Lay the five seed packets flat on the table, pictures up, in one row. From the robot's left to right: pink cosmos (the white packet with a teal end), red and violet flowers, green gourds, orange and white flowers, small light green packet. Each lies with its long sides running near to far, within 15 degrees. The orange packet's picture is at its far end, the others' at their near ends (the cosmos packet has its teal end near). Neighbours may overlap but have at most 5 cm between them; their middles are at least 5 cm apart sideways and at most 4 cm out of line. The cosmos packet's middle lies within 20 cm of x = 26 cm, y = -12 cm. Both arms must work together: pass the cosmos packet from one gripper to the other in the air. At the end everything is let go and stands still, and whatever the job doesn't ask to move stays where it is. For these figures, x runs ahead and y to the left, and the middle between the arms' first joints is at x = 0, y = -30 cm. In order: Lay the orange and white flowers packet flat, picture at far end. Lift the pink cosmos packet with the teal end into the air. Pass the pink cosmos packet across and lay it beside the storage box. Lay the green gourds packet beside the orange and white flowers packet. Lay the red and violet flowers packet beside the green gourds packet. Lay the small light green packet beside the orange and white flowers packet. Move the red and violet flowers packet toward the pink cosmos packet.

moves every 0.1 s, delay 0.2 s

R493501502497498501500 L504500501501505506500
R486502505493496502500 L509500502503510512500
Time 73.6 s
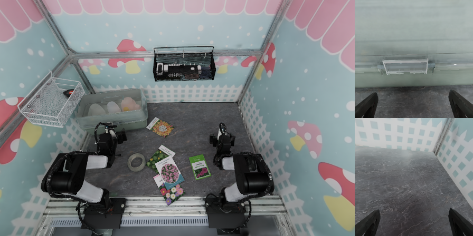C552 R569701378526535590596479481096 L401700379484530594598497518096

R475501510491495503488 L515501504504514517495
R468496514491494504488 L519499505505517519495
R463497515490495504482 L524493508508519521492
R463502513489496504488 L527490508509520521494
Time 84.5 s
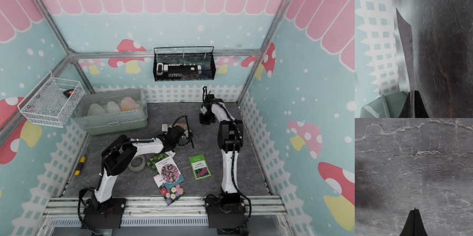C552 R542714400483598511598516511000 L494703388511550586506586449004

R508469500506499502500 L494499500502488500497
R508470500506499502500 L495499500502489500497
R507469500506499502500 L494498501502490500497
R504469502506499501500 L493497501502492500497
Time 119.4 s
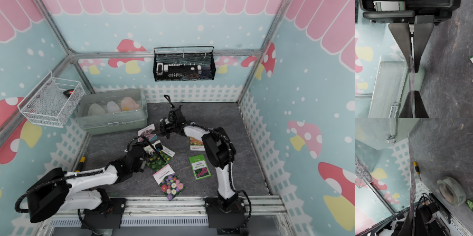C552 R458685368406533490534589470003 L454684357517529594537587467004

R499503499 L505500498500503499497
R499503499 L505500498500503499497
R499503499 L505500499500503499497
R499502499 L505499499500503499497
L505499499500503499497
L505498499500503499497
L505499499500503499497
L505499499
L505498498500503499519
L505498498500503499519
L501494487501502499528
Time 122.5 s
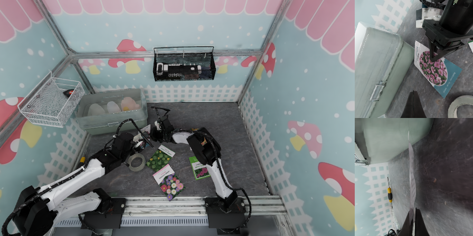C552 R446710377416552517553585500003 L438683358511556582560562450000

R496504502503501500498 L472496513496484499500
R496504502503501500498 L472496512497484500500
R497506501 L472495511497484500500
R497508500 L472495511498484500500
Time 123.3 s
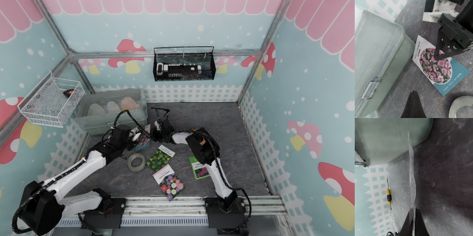C552 R446711378416551519552585501003 L434684362509564576569551449000

R498506499 L477493506502488503500
R498506499 L477493506502488504500
R498506498 L476493507502487504500
R498505498 L479493506502489504500
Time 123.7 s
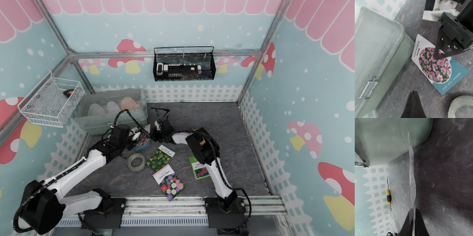C552 R446711378416551519552585502003 L434684362509565575570550448000

R499503498 L482495504502491504500
R500502499 L486498502502493504500
R501502499 L490499501501495503500
R501502499 L494499501501497502500
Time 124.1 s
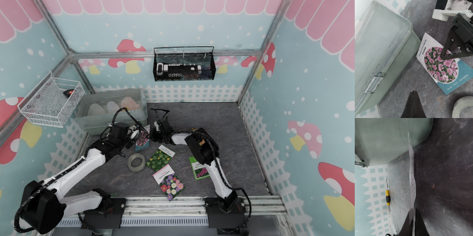C552 R445712378416551520552585503003 L430683363504565576573550453000

R501502499 L497500500
R501502499
R501502499
R501502499
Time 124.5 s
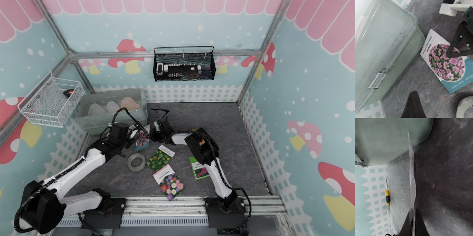C552 R445712378416551520553585503003 L428683364500564577573553456000

R501502499
R501502499
hold
R502500499499500499514
R503498499499500499514
R509496500499500499522
R513492502501500500512
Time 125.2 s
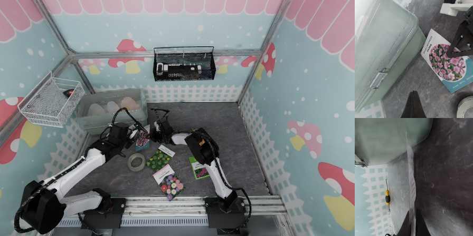C552 R445713377417552520553585502010 L428683364499564577573553457000

R521490503502499501507
R527486505503499503500
R532479508504499504500
R533475509505500505500
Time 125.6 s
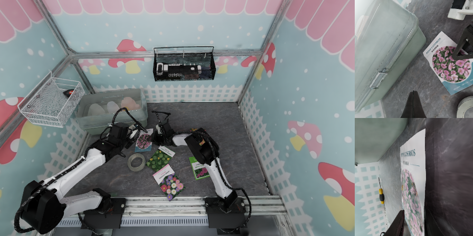C552 R449719375419556517556583499028 L428683364499564577573553457000

R526466508505499505500 L509507497493501498500
R519457506505498505500 L516513493486502496500
R514443507505502506500 L526520489479502495500
R513432507505506507500 L533523486476503494500
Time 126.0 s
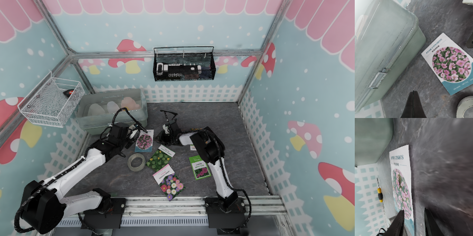C552 R460719376419556518557582498028 L428683363500565576573552456000

R509439507504506507500 L527519485481502495500
R514443505503508506508 L522519484482501496500
R521449501501510505508 L521517483483501496500
R528449497500511504500 L525517485482501496500
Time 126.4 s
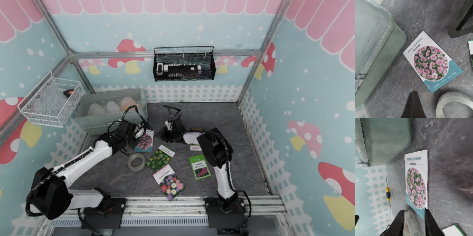C552 R463706376418553522554584498030 L437689361505578562574539445000

R531449492501512505506 L527519484481502496500
R532453486502512506506 L526520484481502496500
R533461480502512505500 L525521483481502496500
R530473478502512506505 L524521483481502496500
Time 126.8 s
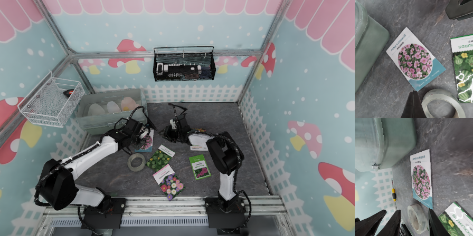C552 R471697372420552528553585492039 L444694358509586550575527440000

R527479478503513506505 L524521483481502496500
R525484477504513507500 L524521483481502496500
R515481489505510507500 L518515485485501497500
R510483491507510508505 L517516485485501497500
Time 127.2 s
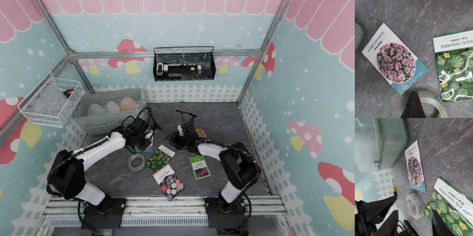C552 R482697361423554534551584483045 L451700355514592535575514435000

R506488489508510508505 L517517486484502497500
R509496479506510508500 L520522486482502497500
R505489489506509508500 L516517486485502498500
R502488494508510509500 L513516485484502498500
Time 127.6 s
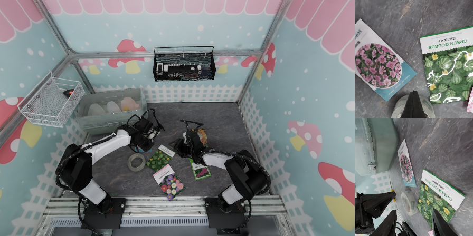C552 R488702353426554540550584478049 L456705353518595524575502434000

R499490497509510509500 L511513486484502497500
R500496492508510509500 L511514488484502497500
R500494495507510509500 L508515487485502498500
R497486505508509509500 L505510488488502499500
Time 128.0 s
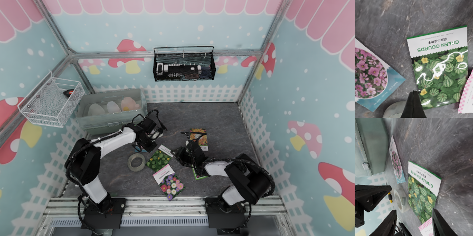C552 R491709345428554544548584474049 L460710351522597512573492433000

R496485508507509509500 L502508491491502500500
R495486508507508508500 L500507493493501500500
R496490505506508508500 L499509493494501501500
R496491504505507507500 L498510494495501502500
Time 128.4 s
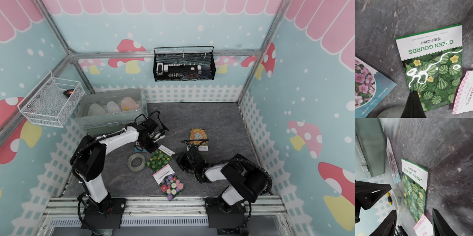C552 R491712342430552549545585473049 L462713350524597505573485433000

R496489506505507507500 L498510494495501502500
R495486507505507508500 L498511494495501502500
R496487506505506508500 L498512493495501502500
R496489505505506507500 L498512493495501502500
